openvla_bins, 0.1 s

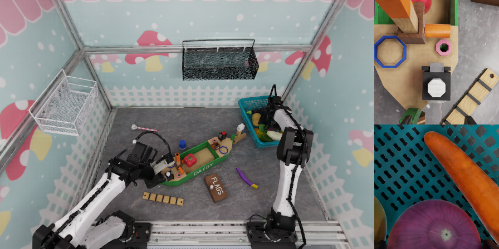R 494 7 1068, 30 29 91, 84 38 -40, 78. L -112 222 773, 44 35 83, 50 68 -54, 42. Camera 886, 0 -63 -78

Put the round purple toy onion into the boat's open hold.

128 128 128 128 128 128 216 128 128 128 128 128 128 115
